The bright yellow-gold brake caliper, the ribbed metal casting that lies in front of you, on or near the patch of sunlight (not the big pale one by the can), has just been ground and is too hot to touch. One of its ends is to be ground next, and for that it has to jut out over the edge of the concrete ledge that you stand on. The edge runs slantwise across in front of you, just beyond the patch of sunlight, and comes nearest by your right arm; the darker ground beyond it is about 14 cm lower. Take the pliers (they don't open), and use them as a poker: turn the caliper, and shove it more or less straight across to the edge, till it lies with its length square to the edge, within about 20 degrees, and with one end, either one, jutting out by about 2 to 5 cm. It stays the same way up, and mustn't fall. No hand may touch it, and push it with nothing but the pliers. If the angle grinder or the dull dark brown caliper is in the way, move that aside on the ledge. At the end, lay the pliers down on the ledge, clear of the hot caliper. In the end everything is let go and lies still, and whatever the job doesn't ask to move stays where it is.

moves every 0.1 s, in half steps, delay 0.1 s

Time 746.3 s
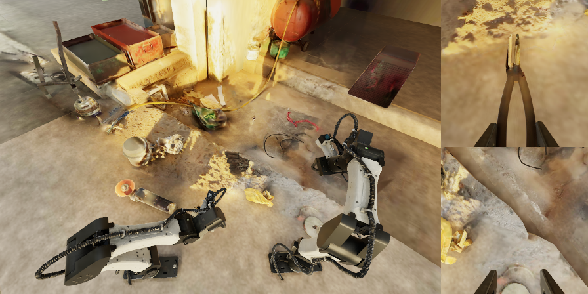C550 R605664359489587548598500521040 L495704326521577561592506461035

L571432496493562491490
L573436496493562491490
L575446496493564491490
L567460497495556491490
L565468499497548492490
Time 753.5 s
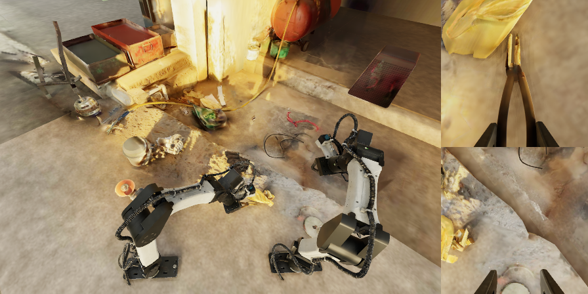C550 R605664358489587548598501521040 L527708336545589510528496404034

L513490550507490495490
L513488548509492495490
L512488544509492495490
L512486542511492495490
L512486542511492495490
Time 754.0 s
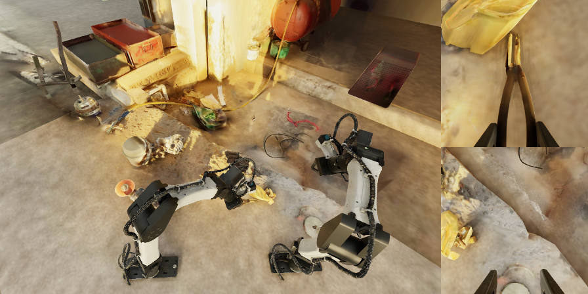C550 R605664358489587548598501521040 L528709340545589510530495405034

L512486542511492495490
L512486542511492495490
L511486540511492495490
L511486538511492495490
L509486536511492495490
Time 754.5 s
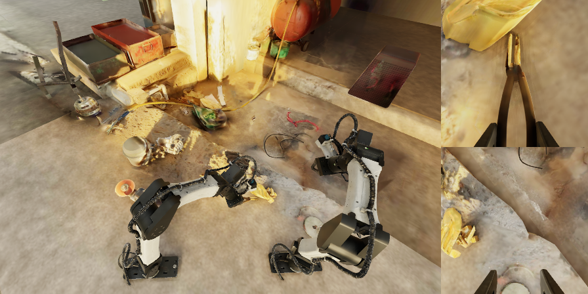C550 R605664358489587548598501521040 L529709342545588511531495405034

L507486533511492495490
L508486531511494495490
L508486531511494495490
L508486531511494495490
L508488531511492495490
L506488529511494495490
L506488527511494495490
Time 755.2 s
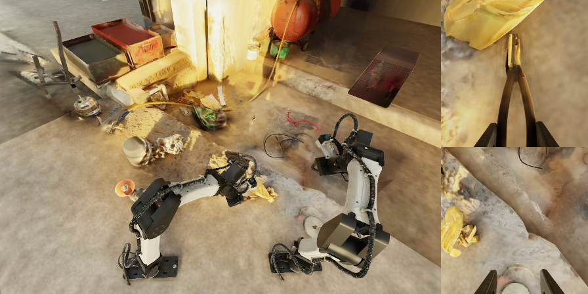C550 R605664358489587548598501521040 L529709343546588511531496405034

L506488527511494495490
L506488527509494495490
L506488527509494495490
L506488527511494495490
L507488525508494497490
L507488523508494497490
L507488523508494497490
L507488521508494497490
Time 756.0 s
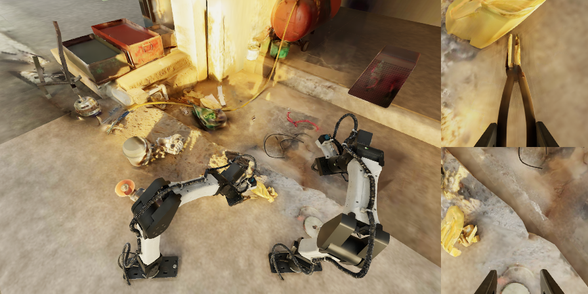C550 R605664358489587548598501521040 L529709344546588511532496405034

L505488521508496497490
L505490521508496497490
L505488521508494497490
L505490521508494497490
L505490521508494497490
L505490521508496497490
L505490521508496497490
L505490521508496497490
L505490521508494497490
L509486534511494495490
L512484544511492495490
L514484546511492495490
L514486542511492495490
L513490534509494495490
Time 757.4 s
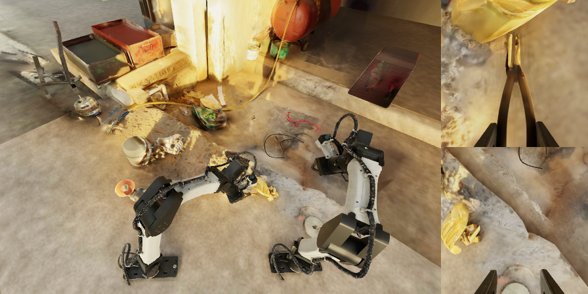C550 R605664358489587548598501521040 L530708348546587514534497406034

L514492530507494495490
L514494530507496495490
L514494528506496497490
L515494526506496497490
L513494520506496497490
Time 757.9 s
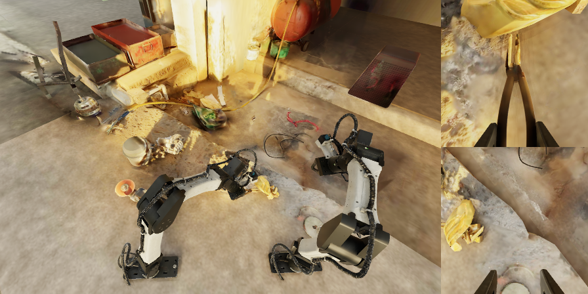C550 R605664358489587548598501521040 L532708352547587516535498406034

L510494516506496497490
L508494513505498497490
L508494513505498497490
L508494513505498497490
L509494509505498497490
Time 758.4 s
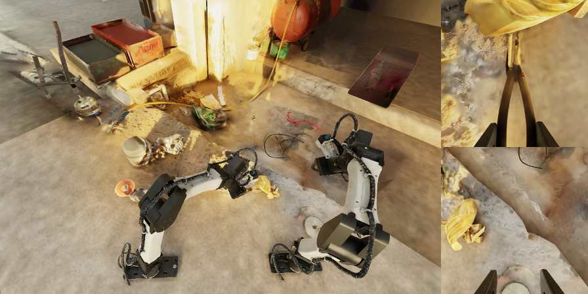C550 R605664358489587548598501521040 L532708353547587517535499406034

L507494509
L507494509
L507494509
L507494509
L507494509
L507494509
L507494507
L505494505
L506496503
L504496503
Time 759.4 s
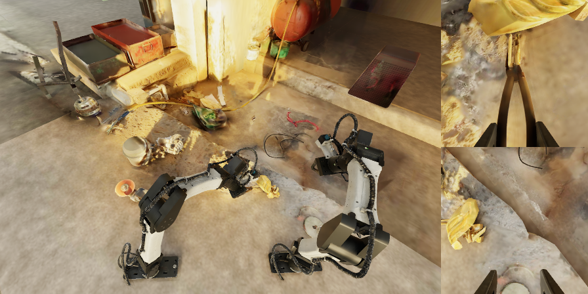C550 R605664358489587548598501521040 L533708354547586518536500407034

L504496501
L504496501
L504496499
L504496499
L504496499
L502496498
L502496498
L502498498
hold
L515498508
L526500518502500498490
L524500515
L523502511
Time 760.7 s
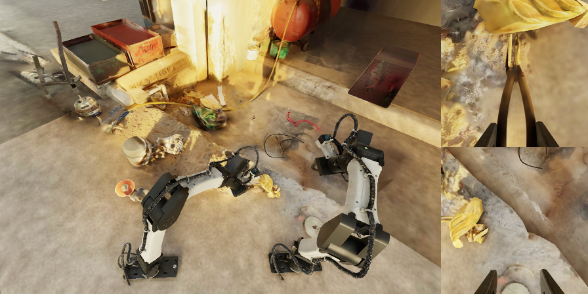C550 R605664358489587548598501521040 L536707358548585520536502407034

L519504507498502498490
L521506507
L518508502
L515508496
L513508494496502499490
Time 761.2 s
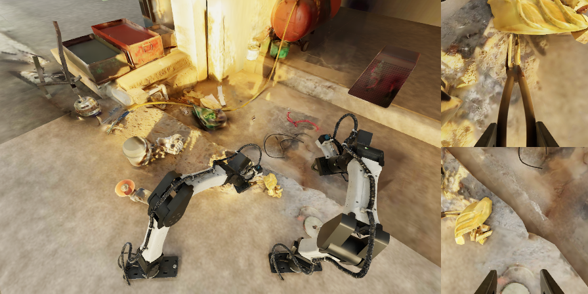C550 R605664358489587548598501521040 L539707362549584522537503407034

L513508492
L511508491
L509508491
L507508491
L506508487496504501490
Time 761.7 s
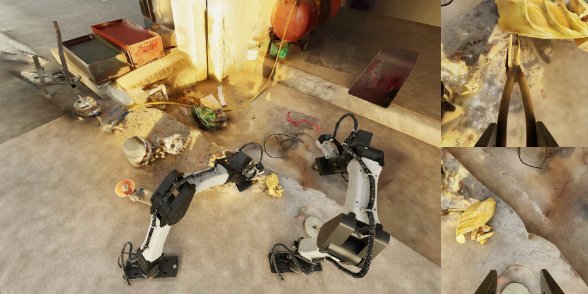C550 R605664358489587548598501521040 L541707363550583523538503407034

L504510486494504501490
L502510482494504501490
L500510482494504501490
L502510482494504501490
L502510482494504501490
L502510484494504501490
L502510482494504501490
L502510482494504501490
L502510484494504501490
L500510482494504501490
L502510482494504501490
L500510482494504501490
L502510482494504501490
L502510482494504501490
L516510490496506501490
L529510496496506499490
L541512498498508498490
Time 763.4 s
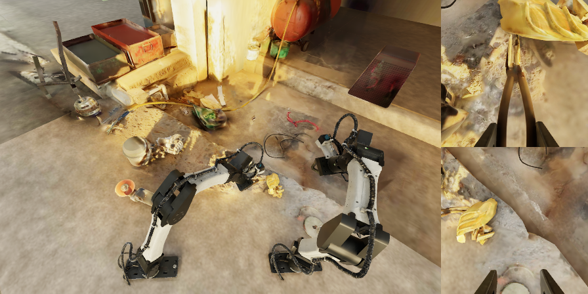C550 R605664358489587548598501521040 L543707365551583524538504408034

L540514489496508499490
L539512481496510499490
L534510474494510499490
L530512470494510501490
L529514468494510501490
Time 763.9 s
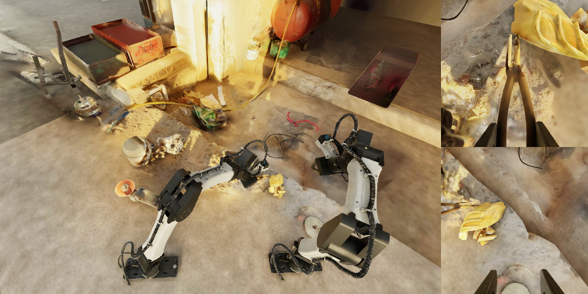C550 R605664358489587548598501521040 L548707369552581527538506408034

L529514466494512501490
L525516463492512501490
L517520464489510505490
L511526465489510507490
L505530464487508506490
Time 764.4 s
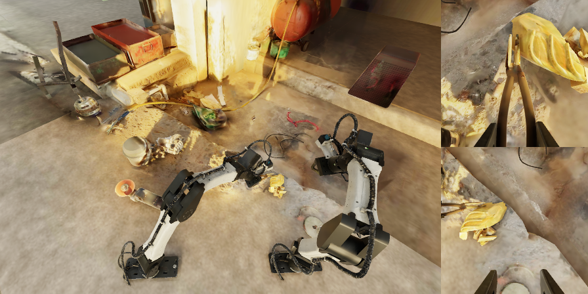C550 R605664358489587548598501521040 L553705370555578528536508407034

L503530462487508508490
L499530462487508508490
L499528464487508508490
L497528461487508508490
L497528461487508508490
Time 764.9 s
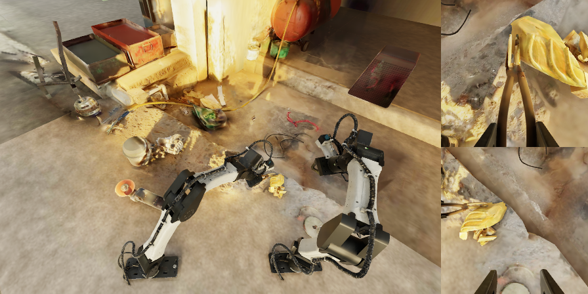C550 R605664358489587548598501521040 L554706370556578528535508407034

L495530461487508508490
L495528461487508508490
L495528461487508508490
L495530461487508508490
L495530461487508508490
L495530461487508508490
L495530461487508508490
L495528461487508508490
L495528463487508508490
L500500500500500500490
hold
hold
hold
hold
hold
L500500500
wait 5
L498502498
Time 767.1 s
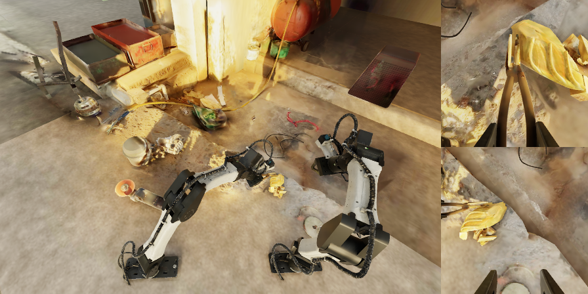C550 R605664358489587548598501521040 L554705370556578528535508407034

L498502498
L496502497
L497504495
L497504495
L497504495
L497504495
L497504495
L497504495
L497504495
L471504480490500511490
L444504464483498520490
L437502459483498522490
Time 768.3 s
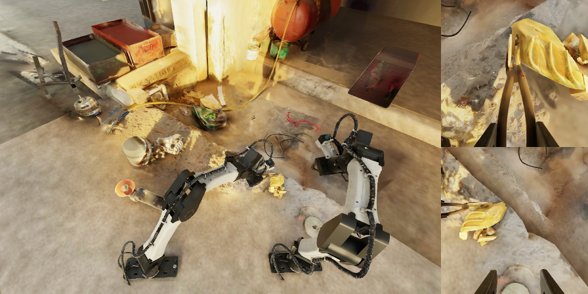C550 R605664358489587548598501521040 L554705369555579527536507407034

L417496446476498527490
L398490433473498533490
L393492425469500536490
L407496431473502533490
L435502457481502522490
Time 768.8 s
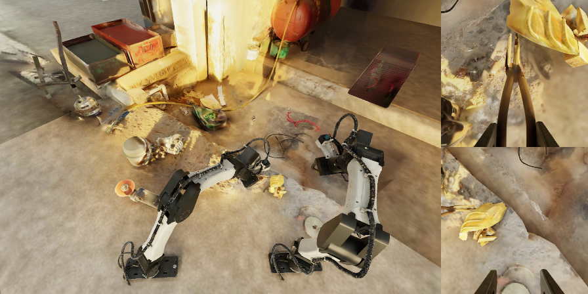C550 R605664358489587548598500521040 L543705363544588519537501407035

L461494489493500507490
L476486499
L487482508501500496490
L494482513503502492490
L500482516503502490490
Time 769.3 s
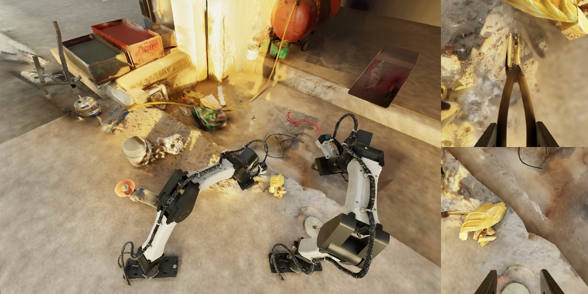C550 R605664358489587548598500521040 L541706362541590515537499407035

L502482516503502490490
L506484517505502491490
L507486519505502491490
L511486522505502491490
L509488521505502491490
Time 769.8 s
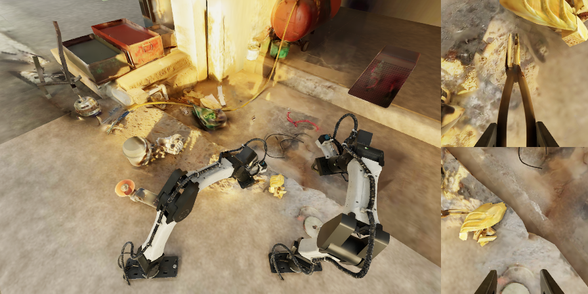C550 R605664358489587548598501521040 L542704363545588516536498407035

L509492523505502493490
L505496519505502495490
L504498517505500497490
L500498514
L500496514
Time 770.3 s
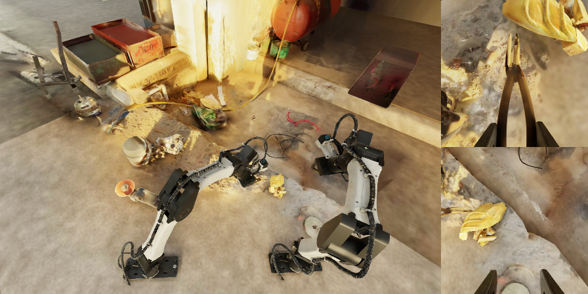C550 R605664358489587548598500521040 L543704365546587517536499407034

L500498512
L498498512
L498498512
L498498512
L498498512
L498498512
L498498512
L497498510
L497498510
L497498510
L497498510
L499498510
L499498510
L499498508
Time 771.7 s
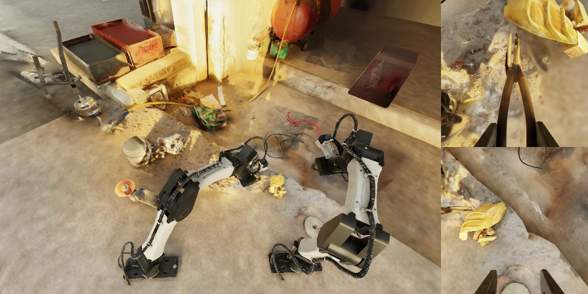C550 R605664358489587548598500521040 L544704365547587517536499407034

L499500508
L499500508
L499500506
L499500504
hold
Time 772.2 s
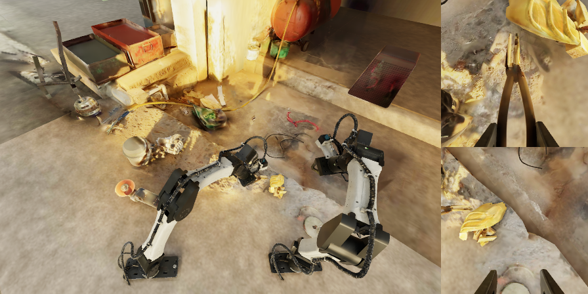C550 R605664358489587548598500521040 L543704366547586518536500407034

L499500504
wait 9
L506510499498502500490
L512522498498504502490
L529524494498506500490
L540518487500508500490
L536508487500506498490
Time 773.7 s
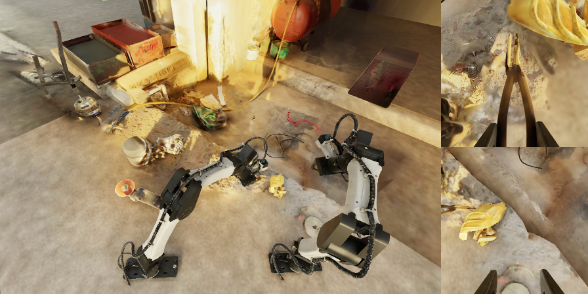C550 R605664358489587548598500521039 L545708368547587517536499407034

L539498483503508496490
L537496483503508496490
L536496485503508496490
L537498483501508496490
L535496479501508496490
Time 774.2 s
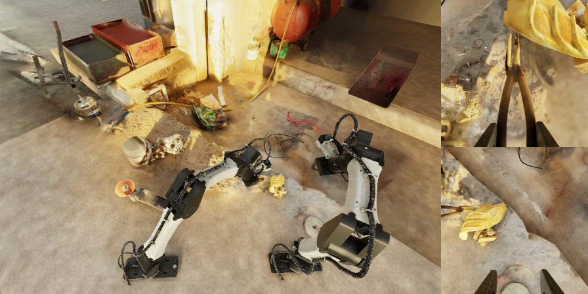C550 R605664358489587548598500521039 L549708368548586517534500406034

L538494475501508496490
L538494473501510496490
L536494473501510496490
L534494472501508496490
L532494472498508498490
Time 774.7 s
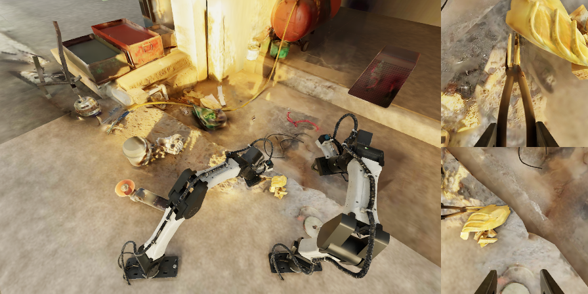C550 R605664358489587548598500521039 L551709368548586518533501406034

L532494472498508498490
L530494472498508498490
L522494471498508498490
L520496471498508498490
L520496471498508498490
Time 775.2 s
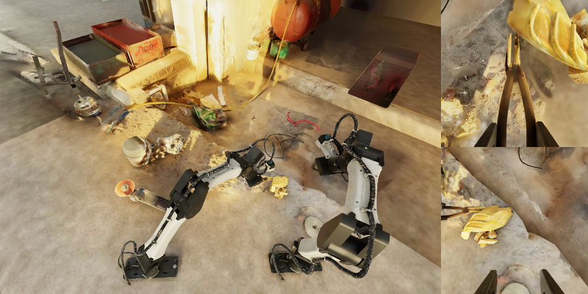C550 R605664358489587548598500521039 L553709368549585518532502405034

L520496471498508498490
L520496472498508498490
L520496471498508498490
L518496472498506498490
L518496474498506498490
L518496474496506497490
L516496474496506497490
L516496474496506497490
L516496474496506497490
L516496474496506497490
L516496474496506497490
L515496476496506497490
L511496481496506497490
L506496487
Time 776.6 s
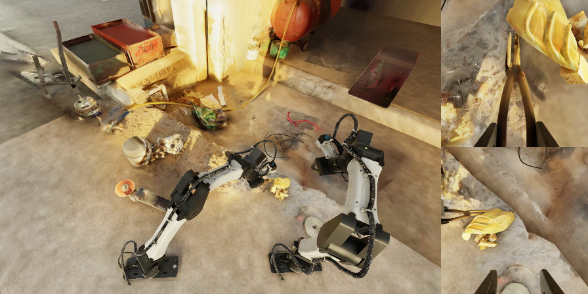C550 R605664358489587548598500521039 L555708365549585517530501405034

L501496494
L501496496
L501496496
L501496496
L501496496
L499496496
L499496496
L501496496
L501496496
L501496496
L492494501
L485492504
L479490507
L474490511
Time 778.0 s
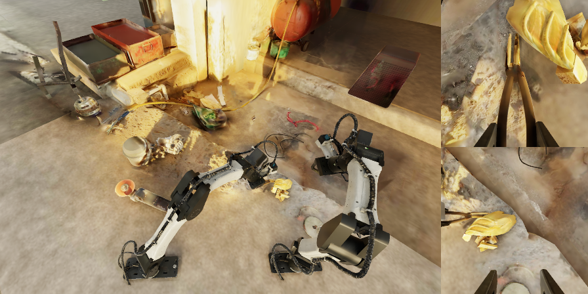C550 R605664358489587548598500521039 L555708365550585516529500404034

L472490510
L468490512
L466488513
L464488513
L464488513501496504490
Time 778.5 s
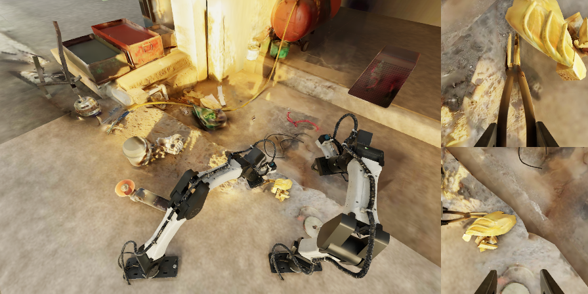C550 R605664358489587548598500521039 L555708366552584513527498404034

L464488513503494505490
L464488513503494505490
L466486513503492505490
L467480518506492503490
L469478520506492503490
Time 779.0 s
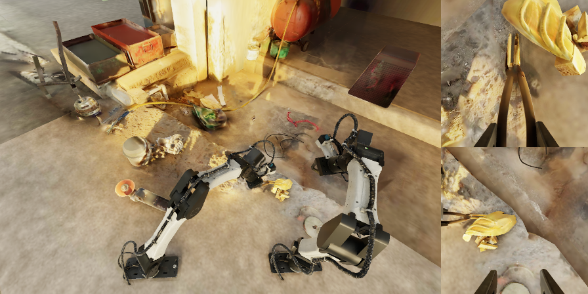C550 R605664358489587548598500521039 L554709365552585511526497403034

L469478520506492503490
L469478520506492503490
L469476520506492503490
L469476520506492503490
L469476520506492503490
L469476520506492503490
L469478520506492503490
L474478515506492503490
L478484515506492503490
L480492513503494505490
L480500513503494505490
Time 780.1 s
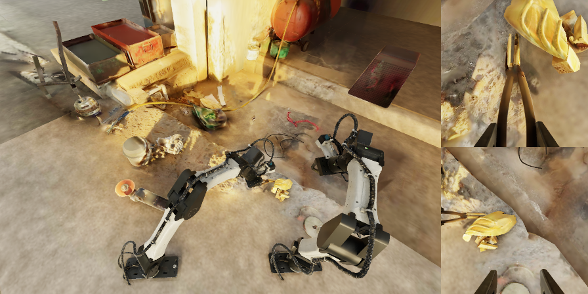C550 R605664358489587548598500521039 L553707365553584512526498403034

L480500513503494505490
L480500513503494505490
L482498514503494505490
L482496516503494505490
L482496516503494505490
L482498516503494505490
L482496516503494505490
L482498516503492505490
L482496516503492505490
L482496516503492505490
L482496516503492505490
L482494516503492505490
L480494515503492505490
L480492515503494505490
L482492514503494505490
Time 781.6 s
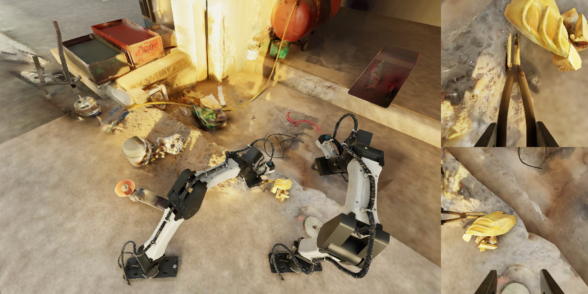C550 R605664358489587548598500521039 L553707365552584512526498404034

L482492514503494505490
L484492512503494505490
L484492510503494505490
L484492510503494505490
L484492512503494505490
L484494510503494505490
L484494510503494505490
L484494510503494505490
L484494512503494505490
L484494510503494505490
L484496510503494505490
L484498510503494506490
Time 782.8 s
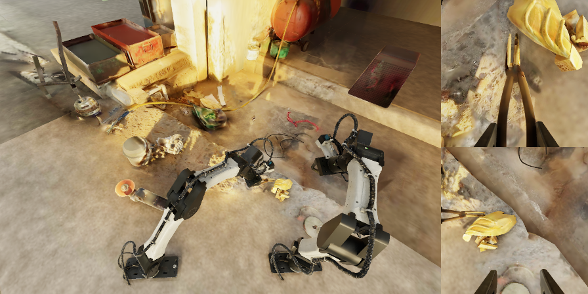C550 R605664358489587548598500521039 L552706366553584513527498404034

L484500510501494506490
L485502508501494506490
L486500510501496504490
L486500510503496505490
L488500511503496505490
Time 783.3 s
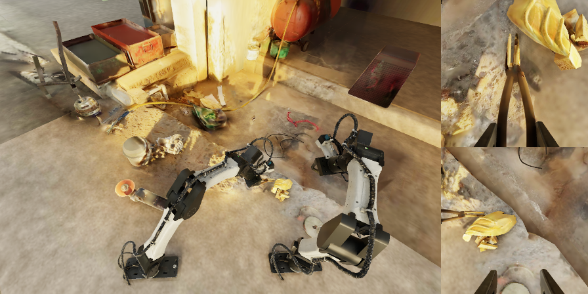C550 R605664358489587548598500521039 L552706366552584513527498404034

L488500511503496505490
L489500509503496505490
L489500509503496505490
L489500509503496505490
L489500509503496505490
L489500509503496505490
L489500509503496505490
L491500507
L493502505
L496502501
L496502501
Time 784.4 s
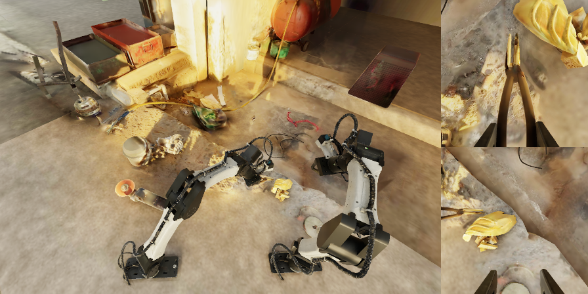C550 R605664358489587548598500521039 L551706367551585515528500404034

L496502501
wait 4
L477492491495500505490
L458482480491500507490
L444462470495498505490
L438446465500498500490
L443450448503496496490
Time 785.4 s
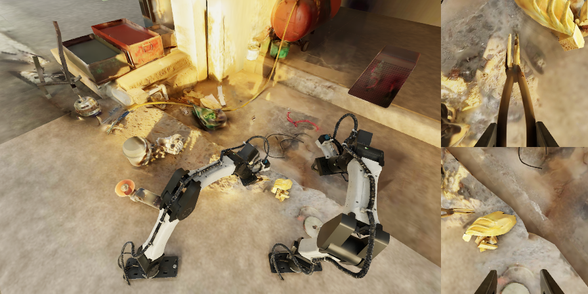C550 R605664358489587548598500521039 L541699362548586515530499405034

L452464439505494493490
L468484451503494492490
L482494453503492492490
L491498450503490492490
L489500436503490494490
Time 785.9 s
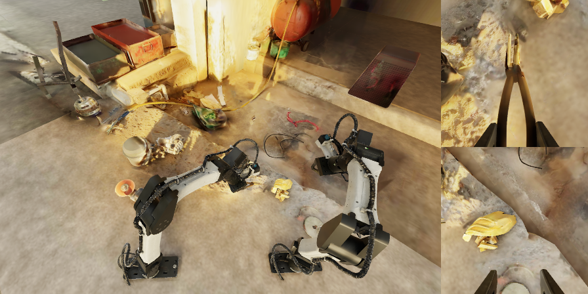C550 R605664358489587548598500521039 L530696351548586516533500406034

L504492426503488492490
L522486426503484490490
L532490442503484490490
L553498453501482494490
L566506463499480496490
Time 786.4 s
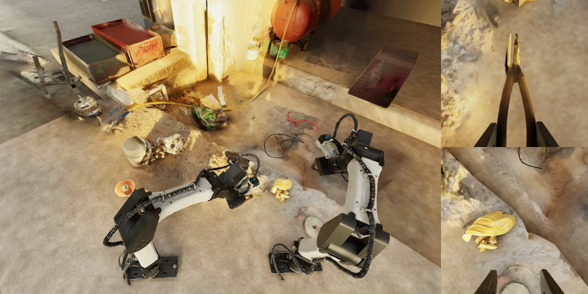C550 R605664358489587548598500521039 L530694335548586518537499407034

L569510469498480498490
L575516484501482496490
L576522504501482496490
L571530514502484498490
L562528517502486498490
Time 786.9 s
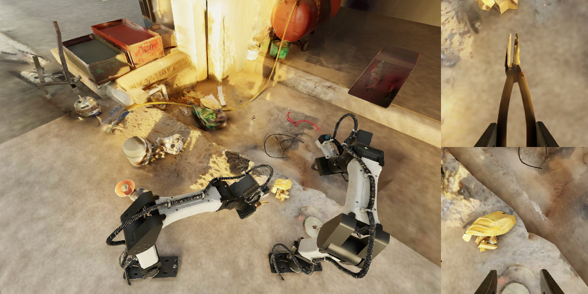C550 R605664358489587548598500521039 L539696328545587520543499410034

L554526518503490496490
L550522521503492496490
L547524523503492496490
L546524520505494497490
L540522518505494497490
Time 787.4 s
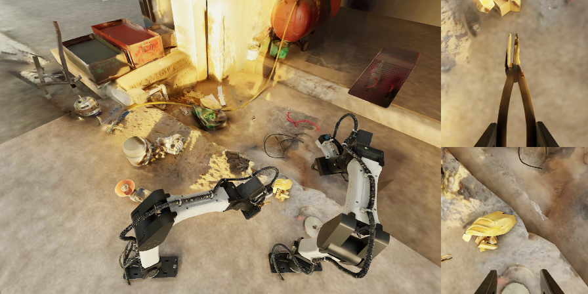C550 R605664358489587548598500521039 L542698329544587521545499411034

L540522518505496497490
L542524518503496496490
L542524516503496496490
L540522516503496496490
L539518513503496496490
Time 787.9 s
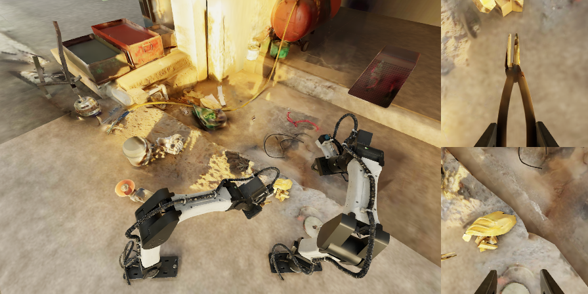C550 R605664358489587548598500521039 L543700330544587521546499411034

L537516513503496496490
L537514513503496496490
L535516513503496496490
L533516513503496496490
L533516513503496496490
